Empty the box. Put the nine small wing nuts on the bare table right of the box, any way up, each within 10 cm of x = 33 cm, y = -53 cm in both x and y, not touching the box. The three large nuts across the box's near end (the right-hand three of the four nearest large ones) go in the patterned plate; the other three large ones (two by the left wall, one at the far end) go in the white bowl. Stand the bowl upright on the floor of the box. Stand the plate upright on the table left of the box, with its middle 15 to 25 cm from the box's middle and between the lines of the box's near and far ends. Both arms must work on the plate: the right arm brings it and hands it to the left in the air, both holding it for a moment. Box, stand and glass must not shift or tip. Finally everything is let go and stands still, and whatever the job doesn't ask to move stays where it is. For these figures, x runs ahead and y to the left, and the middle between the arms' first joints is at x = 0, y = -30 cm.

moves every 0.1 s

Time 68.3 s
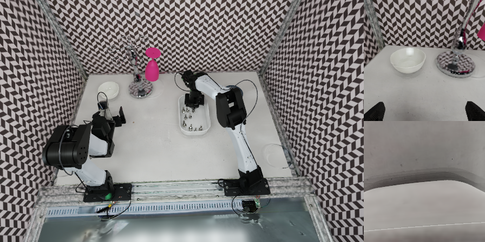C557 R520719410501600507600500494007 L417690393489518598599497511091

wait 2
R504483497
R508466493
R514445487
R518432483501499500495
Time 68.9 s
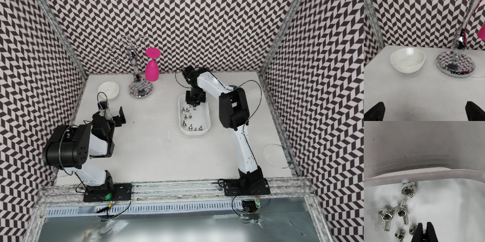C557 R521708408500600509600501494006 L417690393489518598599497511091

R528438472
R538450462497498498495
R543477457495498497495
R542497457494497497495
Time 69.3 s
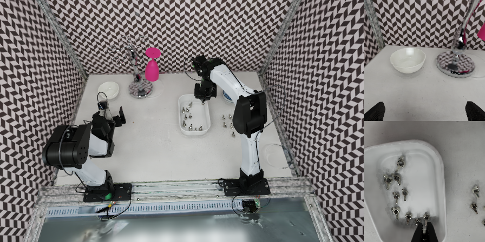C557 R531688399499599512600502494006 L417690393489518598599497511091

R537509461494497497495
R524511476496497498495
R522513482499497500495
R524517481500497500495
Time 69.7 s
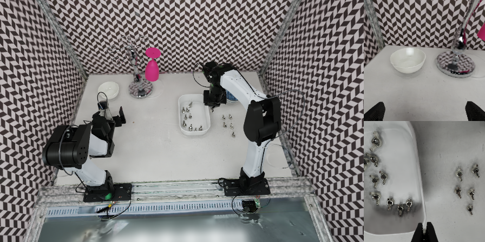C557 R540688390501600508600500495006 L417690393489518598599497511091

R530522474
R523516483
R519522488501497501495
R518531489501496501495
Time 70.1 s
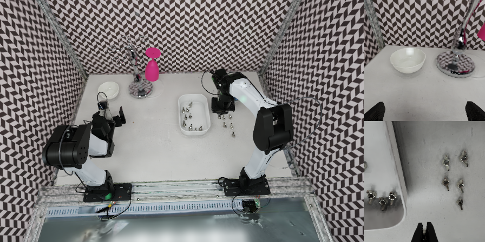C557 R550693381501600508600499495006 L417690393489518598599497511091

R521541484499497500495
R516532489
R513532495502497501495
R512533497503497501495
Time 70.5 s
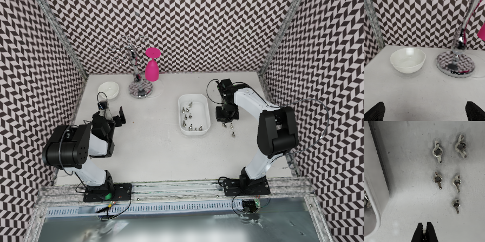C557 R555701376501600506600499496006 L417690393489518598599497511091

R513536495502497501495
R512533496
R507524500501497501495
R506520500501497501495
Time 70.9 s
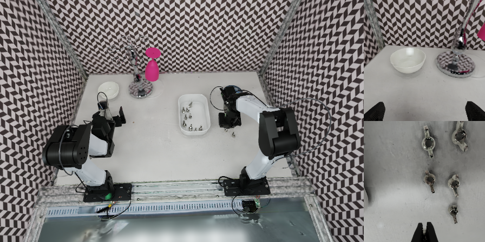C557 R559709373501600507600499497006 L417690393489518598599497511091

R505519499
R506521496
R506520495
R505518495
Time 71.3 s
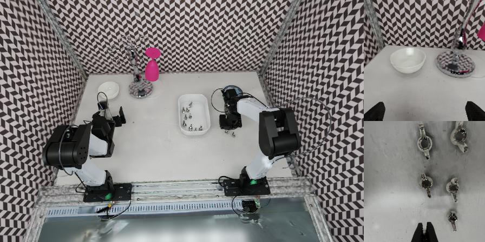C557 R561713373501600508600499498006 L417690393489518598599497511091

R505518496
R505518495
R505518495
R504516495
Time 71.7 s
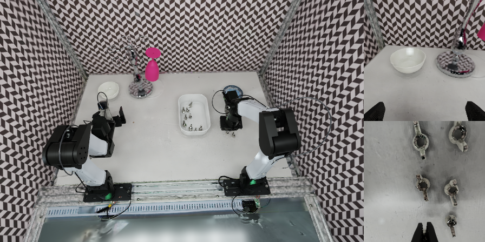C557 R562715373501600509600499498006 L417690393489518598599497511091

R503513495
R502512495
R502512494
R502512494
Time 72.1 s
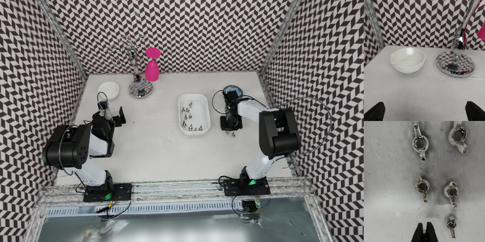C557 R562715373501600510600499499006 L417690393489518598599497511091

R502512494
R502511495497500500514
R501508497498500500508
R500506498498500500505
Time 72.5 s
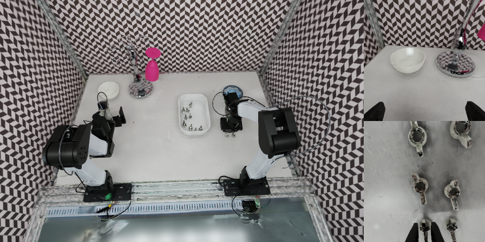C557 R563718372501600508600500499015 L417690393489518598599497511091

R500503499
hold
hold
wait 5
R494483502
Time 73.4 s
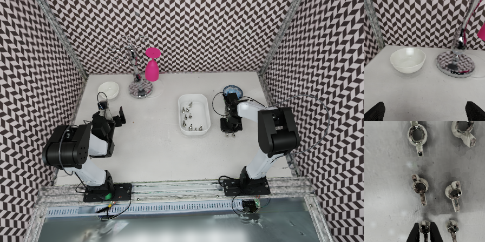C557 R563718372501600507600500499014 L417690393489518598599497511091

R488467503500499500500
R477451508499498500500
R467442510498497500500
R462452509497498500500
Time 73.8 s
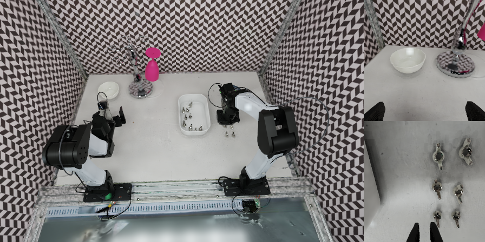C557 R555704378499599510600501503014 L417690393489518598599497511091

R463467505494499499500
R467484500491500498500
R467494502491501498506
R465495507493501498506
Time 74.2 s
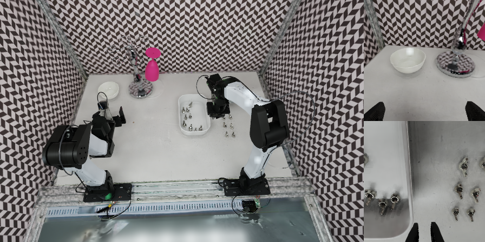C557 R543699382499600506600501506018 L417690393489518598599497511091

R464496510495501499500
R463499512495500499500
R463503512495500499500
R464504512496500499500
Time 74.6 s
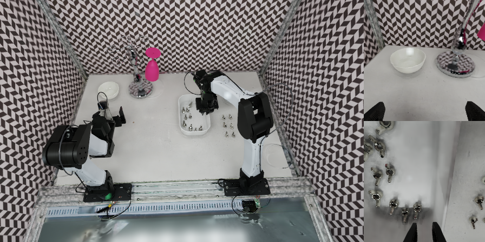C557 R530700388499600503600500508019 L417690393489518598599497511091

R467511510496500499500
R471515507496500499500
R476516505496500499500
R479514504496500499500
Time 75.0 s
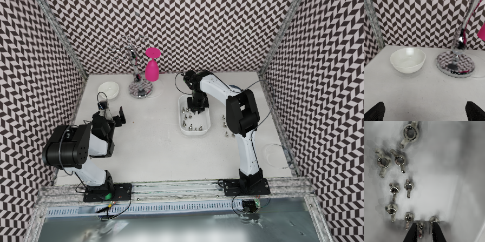C557 R521706392500600500600500509019 L417690393489518598599497511091

R483511502
R487509500
R490508498
R490507499
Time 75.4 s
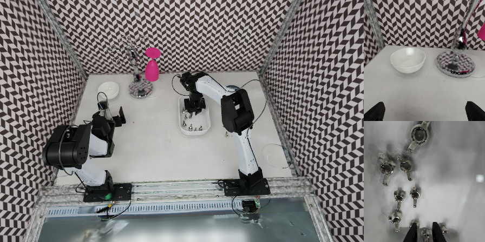C557 R519710393501600497600500509019 L417690393489518598599497511091

R490507501
R489506502
R489505503
R488505503501499500500
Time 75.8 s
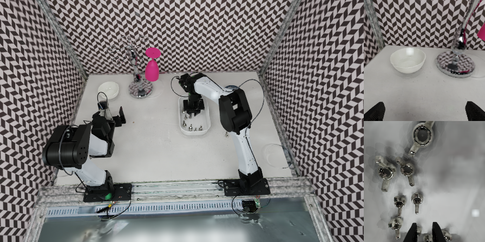C557 R518712393501600497600499509019 L417690393489518598599497511091

R490503502
R491501501
R493499500
R494498500
R494499500
R494499500
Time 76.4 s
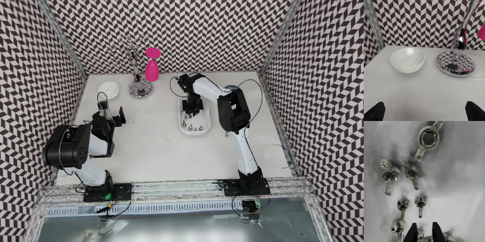C557 R516713394501600497599500510019 L417690393489518598599497511091

R495499500
R497500499
R500500499
hold
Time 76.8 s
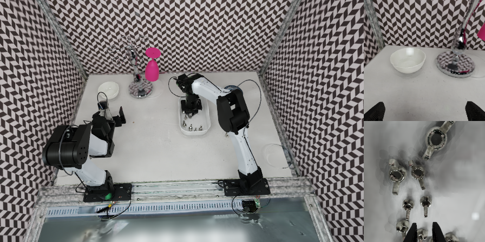C557 R515713394500600498599500510019 L417690393489518598599497511091

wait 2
R502505499
R502509499
R502512499
R502514498
